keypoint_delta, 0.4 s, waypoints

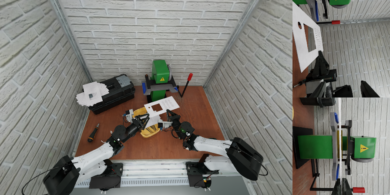R 167 686 422, -38 2 92, -1 -100 2, 2. L 24 626 341, 77 -12 63, -7 -99 -10, 49. Camera 900, 2 79 62, 100 -3 0

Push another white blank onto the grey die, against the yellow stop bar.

R478519556558490517559499516 L451544545402548581374510572
